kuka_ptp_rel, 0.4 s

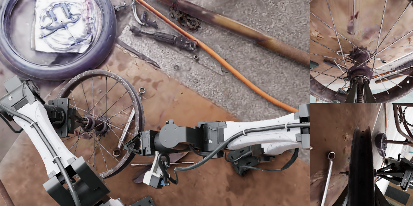R joints 63 74 35 9 -2 -92, 170 114 143, 36 79 -50, 19 46 87, 31. L joints 9 107 92 -90 24 -50, 298 211 142, -17 -43 -89, 89 -45 5, 10. Camera 28 116 1231, 20 -10 -97, -46 -89 0

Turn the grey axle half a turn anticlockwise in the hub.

R: PTP_REL {A1 -0.03, A2 -0.05, A3 0.00, A4 -0.01, A5 0.02, A6 0.27}
R: GRIP(0.0)
L: PTP_REL {A1 0.04, A2 -0.40, A3 -0.52, A4 0.19, A5 -0.08, A6 -45.38}
L: GRIP(0.0)
